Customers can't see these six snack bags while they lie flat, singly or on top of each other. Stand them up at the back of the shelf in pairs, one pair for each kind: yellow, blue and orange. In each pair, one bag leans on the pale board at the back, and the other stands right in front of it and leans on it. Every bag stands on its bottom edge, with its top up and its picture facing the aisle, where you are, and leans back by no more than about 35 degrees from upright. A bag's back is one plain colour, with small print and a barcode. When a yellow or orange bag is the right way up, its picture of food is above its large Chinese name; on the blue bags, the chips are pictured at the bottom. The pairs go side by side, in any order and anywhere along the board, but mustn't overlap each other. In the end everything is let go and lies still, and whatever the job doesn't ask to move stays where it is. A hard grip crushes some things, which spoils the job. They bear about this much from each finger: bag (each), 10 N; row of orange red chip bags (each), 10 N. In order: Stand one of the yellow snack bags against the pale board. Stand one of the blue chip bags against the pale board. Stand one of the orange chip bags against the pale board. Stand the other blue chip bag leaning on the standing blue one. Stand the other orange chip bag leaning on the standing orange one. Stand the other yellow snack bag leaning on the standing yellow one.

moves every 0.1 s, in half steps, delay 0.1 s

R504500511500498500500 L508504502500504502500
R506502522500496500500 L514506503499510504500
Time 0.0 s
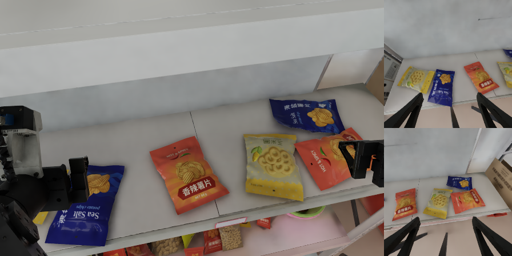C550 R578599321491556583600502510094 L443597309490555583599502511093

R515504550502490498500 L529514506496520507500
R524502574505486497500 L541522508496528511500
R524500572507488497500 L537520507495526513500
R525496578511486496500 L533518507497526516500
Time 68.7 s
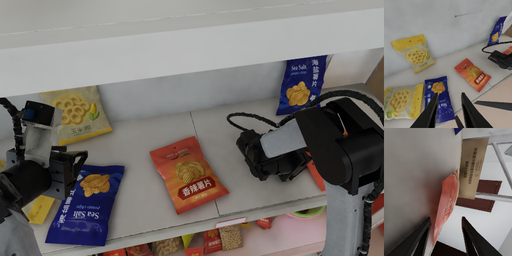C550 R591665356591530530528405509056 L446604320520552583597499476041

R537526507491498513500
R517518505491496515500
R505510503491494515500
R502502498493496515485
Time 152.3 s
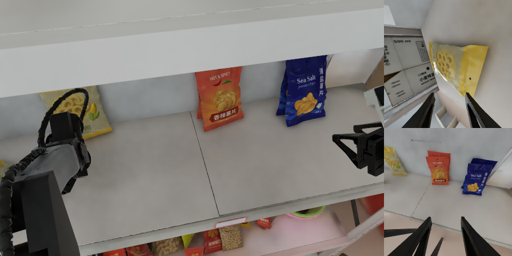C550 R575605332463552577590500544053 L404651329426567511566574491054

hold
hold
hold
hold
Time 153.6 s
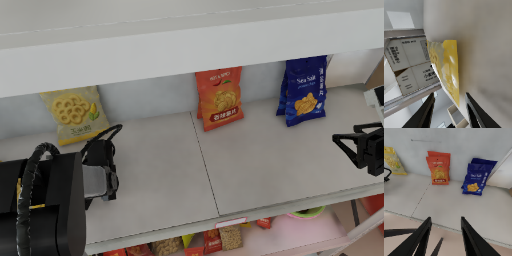C550 R575605332463552577590500544053 L409664327411544510543589485054

L502520502521494518500
L496520501518496512500
L496526501513498505500
L482526498508500500500
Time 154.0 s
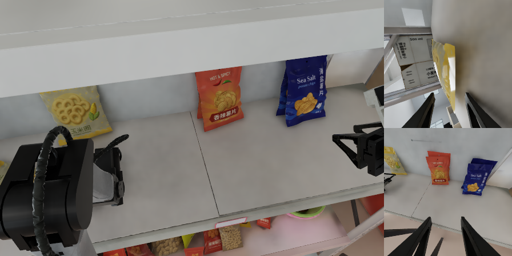C550 R575605332463552577590500544053 L408665328407535510535594493054

L471526500501504494500
L458526498497506493500
L460526498495508493500
L474526499495510493500
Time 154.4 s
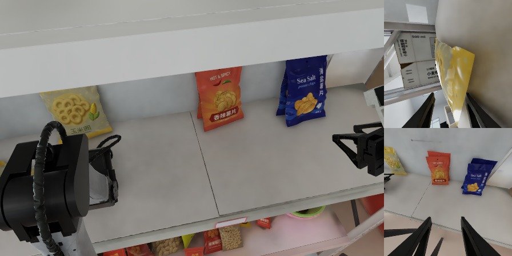C550 R575605332463552577590500544053 L402665329406532509532595498054

L492518500493510493500
L502510498493510493500
L507502497495508493486
L505494497498508491486
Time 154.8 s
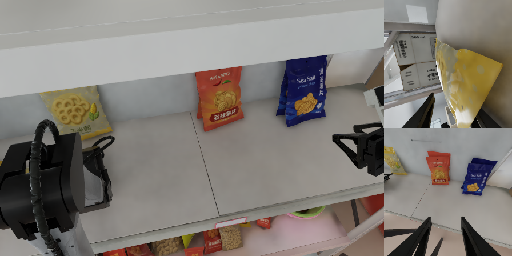C550 R575605332463552577590500544053 L399666329406533509533594496048

L505486497499506494462
L502480498501506496469
L504484499501504496484
L502488498
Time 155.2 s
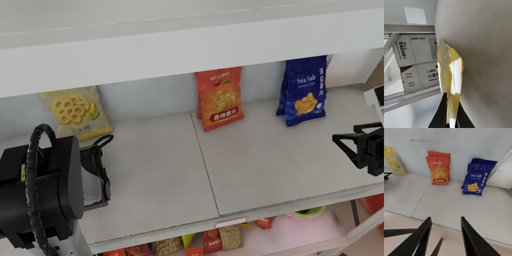C550 R575605332463552577590500544053 L399664329407535510534594494011

L502490498
L502490500505504497500
L502490502507502497500
L502490502506502499500
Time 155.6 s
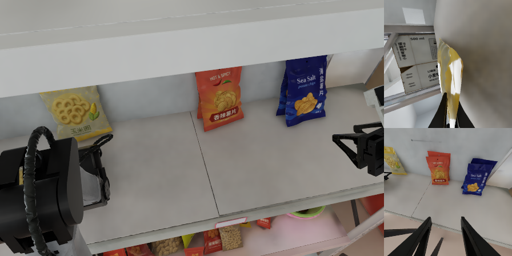C550 R575605332463552577590500544053 L399663328407536510535593492011

L502492502506502499500
L501492504506502499500
L502492502506502499500
L502496502
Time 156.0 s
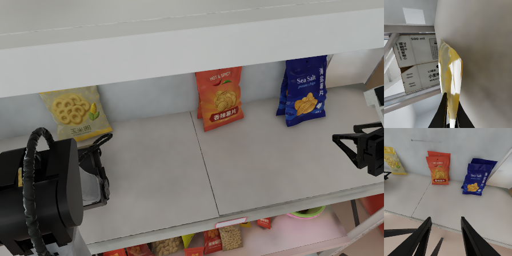C550 R575605332463552577590500544053 L399662329407535511535593493011

hold
hold
hold
hold
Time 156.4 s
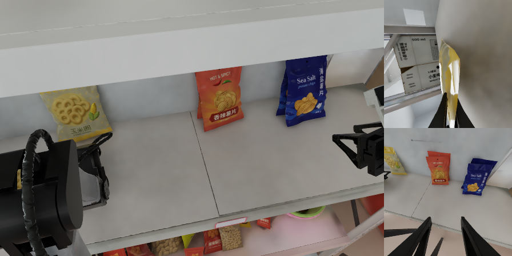C550 R575605332463552577590500544053 L399662329407536512535593494011

hold
hold
hold
L500500500500500500506
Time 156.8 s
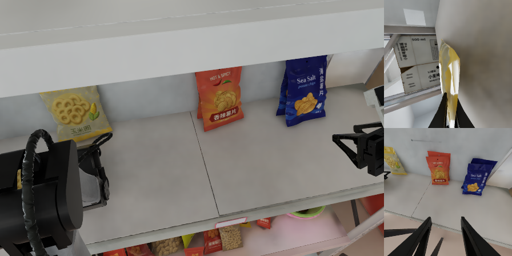C550 R575605332463552577590500544053 L399662329407536512535593494011

L500500500500500500506
hold
hold
hold
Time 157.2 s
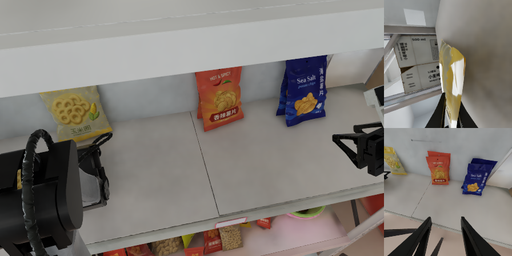C550 R575605332463552577590500544053 L399662329407536512535593494016

hold
L500500498500500500492
L500500498500500500492
hold
hold
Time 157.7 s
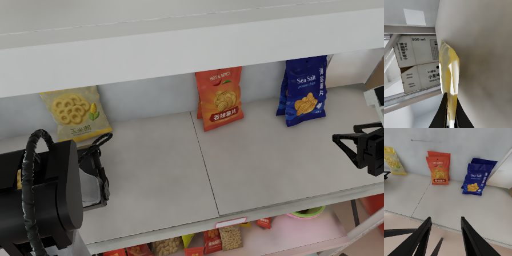C550 R575605332463552577590500544053 L399662329407536512535593494010

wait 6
L500500500500500500506
L500500500500500500506
hold
hold
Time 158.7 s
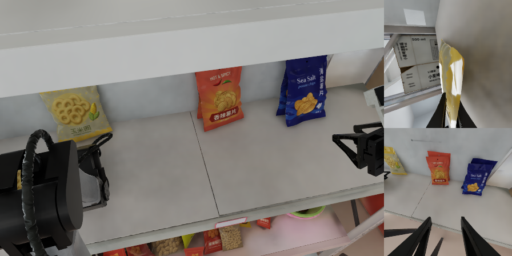C550 R575605332463552577590500544053 L399662329407536512535593494015

hold
hold
L500500500500500500493
L500500500500500500493
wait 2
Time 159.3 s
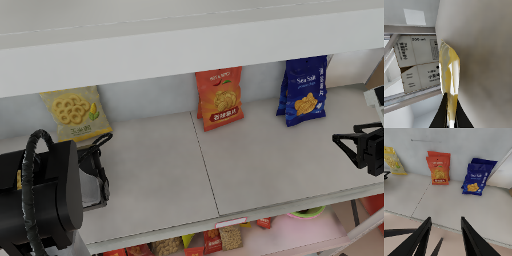C550 R575605332463552577590500544053 L399662329407536512535593494010

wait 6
L498486502
L498470502
L498434502
L496404501
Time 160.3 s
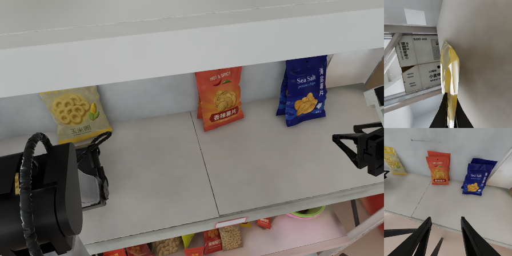C550 R575605332463552577590500544053 L399659328407535512535594495010

L495382505
L495378505495500497500
L498394502494500491500
L500408498493498484500
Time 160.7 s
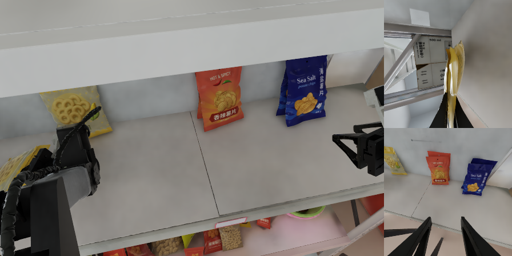C550 R575605332463552577590500544053 L398639330407534515534594501009

L503426496500496478500
L506436499505494473500
L510454500515490466500
L512464500522488463500
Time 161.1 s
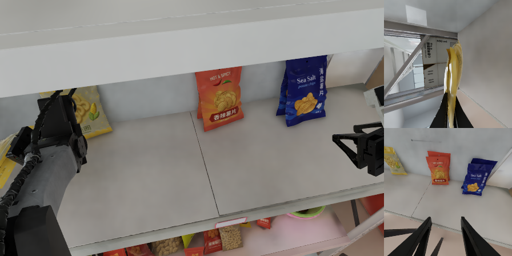C550 R575605332463552577590500544053 L398623332411542515544590508009

L514474501528484461500
L514484503531482459500
L513490505532480460500
L513496509534480462500
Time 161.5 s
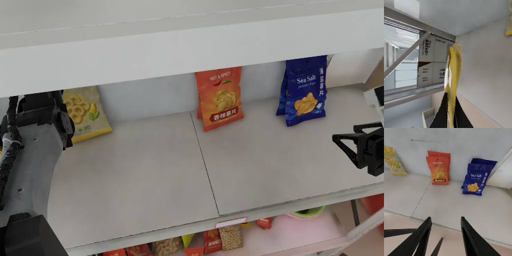C550 R575605332463552577590500544053 L399617333417553517555580524009

L512504511534480462500
L512504513534480462500
L511500516536478462500
L513500519538478465500
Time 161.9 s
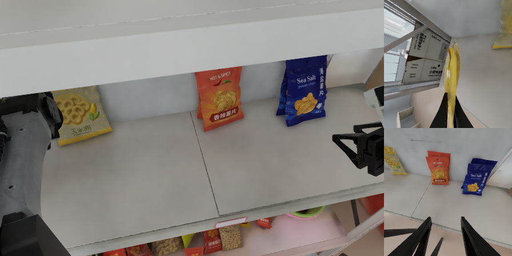C550 R575605332463552577590500544053 L400616333425563520565563544009

L513500519540476465500
L513502517540476465500
L513502519540476465500
L512500521540476465500
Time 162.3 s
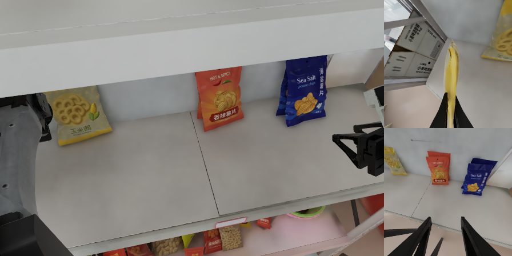C550 R575605332463552577590500544053 L401616335434571525567541562009

L514500521540476465500
L514498523542476465500
L516498524542476465500
L516496522542476465500
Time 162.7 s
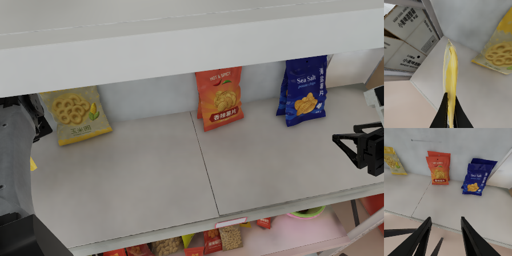C550 R575605332463552577590500544053 L403617336442576530563518576009

L518494522542476465500
L518492522542476463500
L520492520542476463500
L522492521542476463500
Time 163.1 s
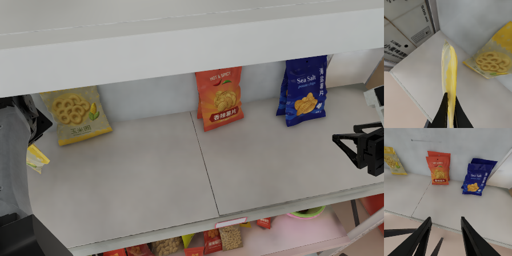C550 R575605332463552577590500544053 L405618338451579537553493584009

L526494522540476463500
L528496522536474460500
L530496522535474458500
L531496520531474457500
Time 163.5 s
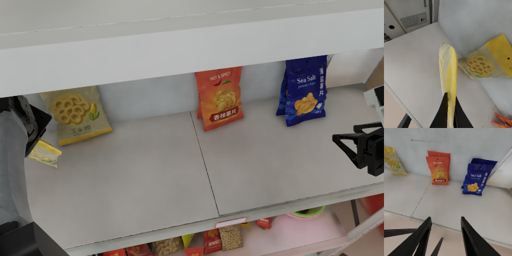C550 R575605332463552577590500544053 L409618340462580546536467588009

L535496517527472456500
L540496516523472454500
L544494513516472452500
L549492512512472451500
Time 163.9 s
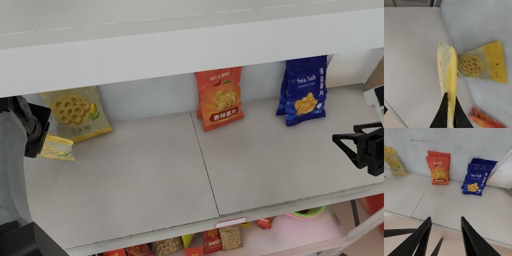C550 R575605332463552577590500544053 L413619341470582550516453587009

L550486514505474452500
L548490516500476457500
L546498513494482460500
L536506511492486470500
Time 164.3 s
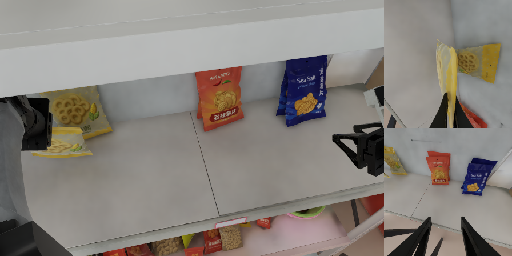C550 R575605332463552577590500544053 L419616343481585550491448585009

L528508514491490476500
L523508517491494482500
L520506522493496484500
L518504522493496486500
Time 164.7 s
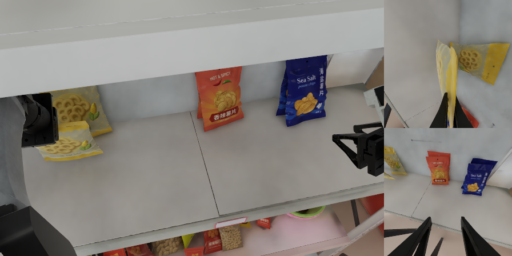C550 R575605332463552577590500544053 L421617344486587546482452586009

L515504517494498489500
L514504513496500491500
L513504507495502493500
L513502507495504495500
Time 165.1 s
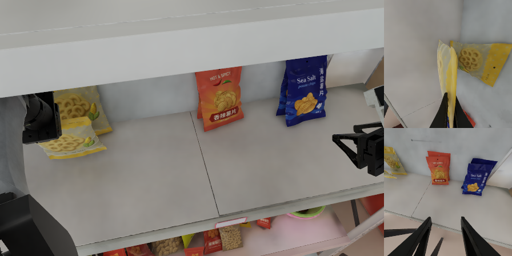C550 R575605332463552577590500544053 L422617346487588545478453585009

L511502506497504495500
L511502508497506495500
L509504506496504497500
L505502503
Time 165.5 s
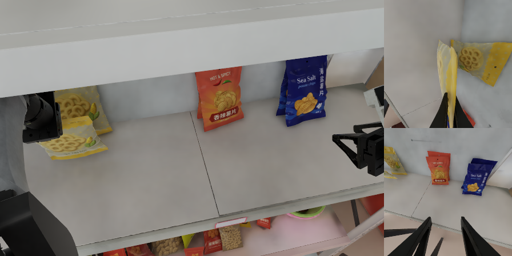C550 R575605332463552577590500544053 L423617346489589544478454586009

L504502501
hold
hold
hold
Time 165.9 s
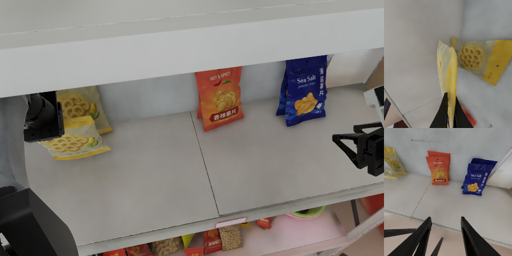C550 R575605332463552577590500544053 L423617347490589544478455587009

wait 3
L498500508
L497500514
L494500529
L490502539
L488502549
L488504551
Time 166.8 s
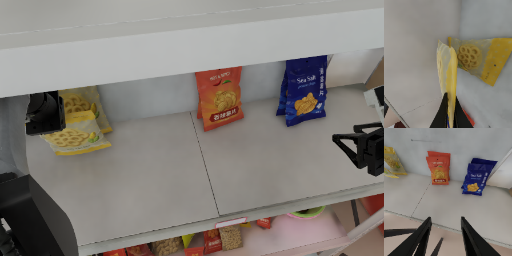C550 R575605332463552577590500544053 L423617353491589544480455587009

L489512536
L490518520
L493516507500494500511
L491510502502496502511
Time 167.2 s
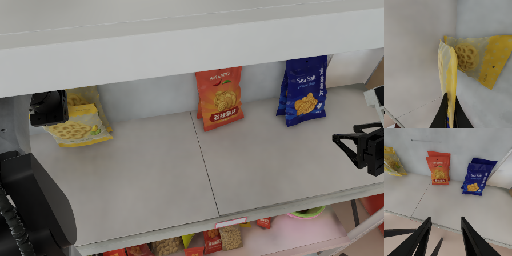C550 R575605332463552577590500544053 L422619358492589544481455587011

L492512500500496502507
L495514497
L495516495
L495516493496496499500
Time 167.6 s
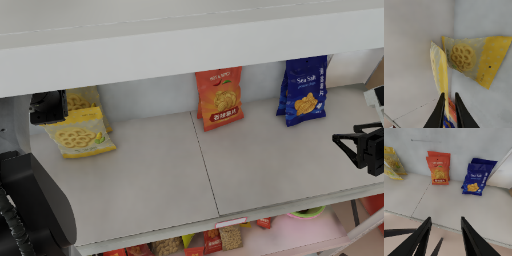C550 R575605332463552577590500544053 L422618359491588546481453586019

L494516499496496499519
L495516507498496500519
L493516517498498500526
L491520525498498500516
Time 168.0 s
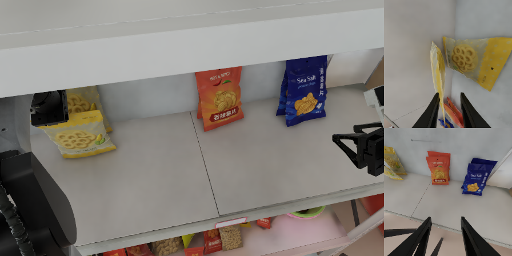C550 R575605332463552577590500544053 L421620359490589545479454586045

L491514527502498500511
L493500527511498504500
L491482537527498507508
L489480545537500509506
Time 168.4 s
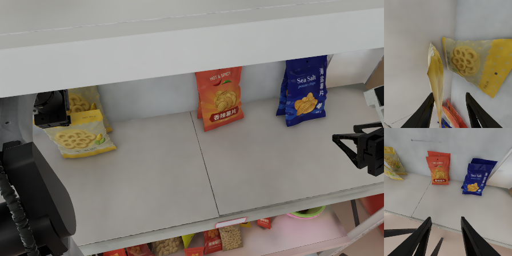C550 R575605332463552577590500544053 L420623362490589545479454586057

L488468553547500511509
L488450563557500513506
L487440567564500515506
L486440569566502515500
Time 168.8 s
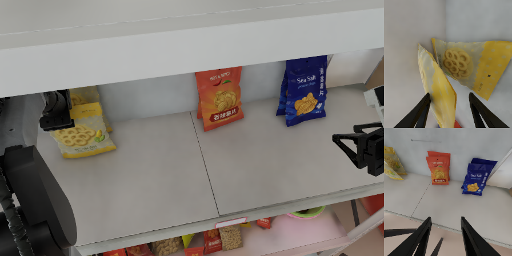C550 R575605332463552577590500544053 L418625367486580558480440578067

L489440567566502515500
L488434569568504516500
L491428555564504515500
L495422544560504514500
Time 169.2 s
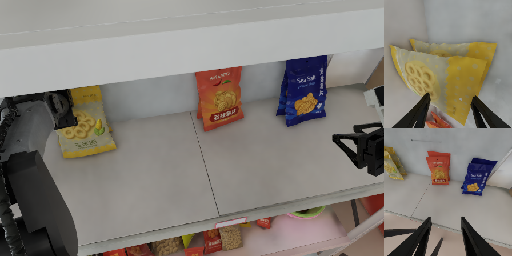C550 R575605332463552577590500544053 L416626375481564575484423561069

L504412503543504511500
L513406466527504507500
L514414462517504505500
L517430446506504501500
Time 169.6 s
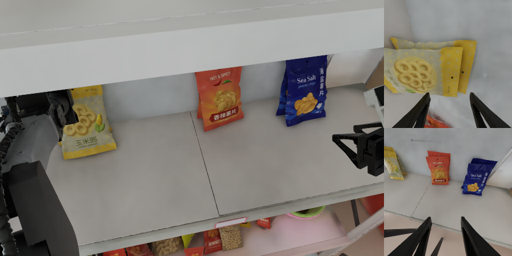C550 R575605332463552577590500544053 L417618375479550584487413548069

L516462430495504497500
L518480418485504495500
L522480409486504497511
L527484405488506498511
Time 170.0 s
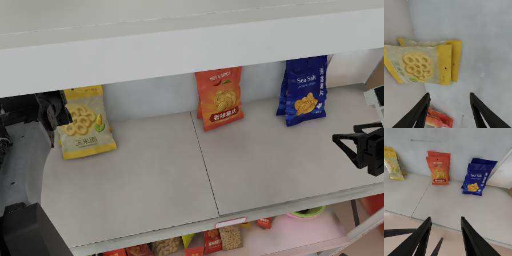C550 R575605332463552577590500544053 L419610365479550584487413548072

L526490407488506498506
L519496432490506498500
L517498444494506499513
L516504450495506497513
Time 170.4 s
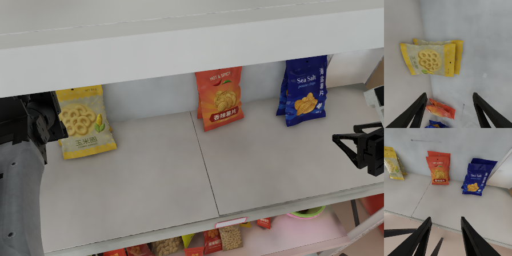C550 R575605332463552577590500544053 L422607353479553582486415552086

L516502450496504497507
L515492456
L513492464
L512494470
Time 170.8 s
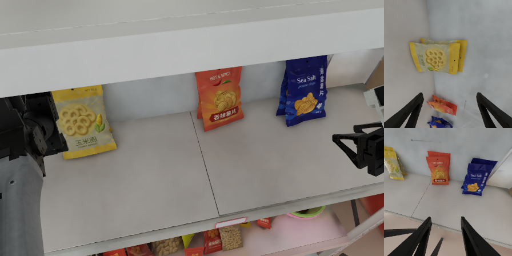C550 R575605332463552577590500544053 L423607346480555581485416553092

L511496474
L511496476
L509494475
L509494475
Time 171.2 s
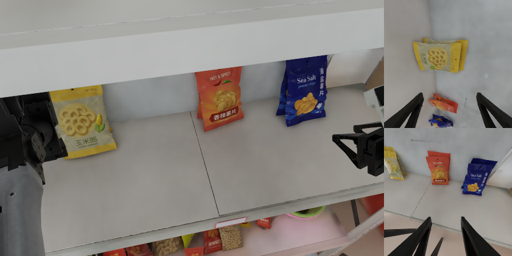C550 R575605332463552577590500544053 L424607343480555581485417553092

L508494481
L507496487
L505496493
L505496495
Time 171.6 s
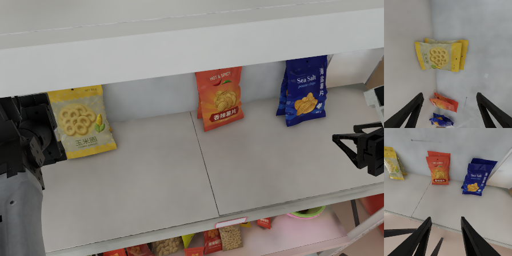C550 R575605332463552577590500544053 L425607341480555581485417553092

L505496495
L505494495
L503494495
L503496496
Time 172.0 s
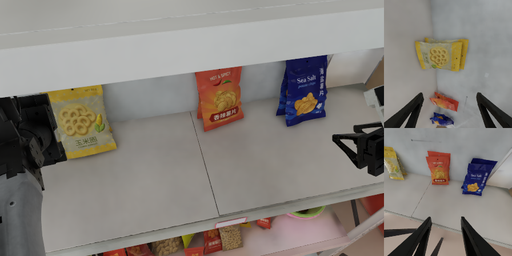C550 R575605332463552577590500544053 L425607341481555581486417553092

hold
hold
hold
hold
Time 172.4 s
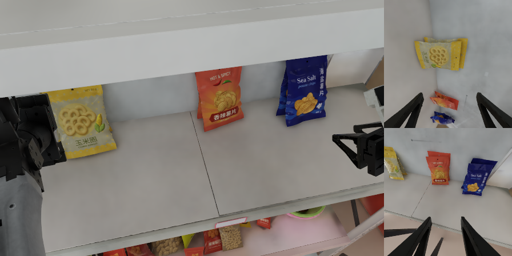C550 R575605332463552577590500544053 L425606340482555582486416553092

hold
hold
hold
hold
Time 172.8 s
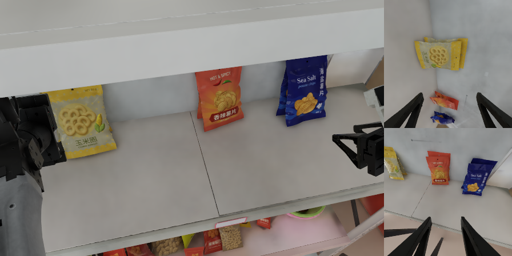C550 R575605332463552577590500544053 L425606340482555582486416553092

hold
hold
hold
hold
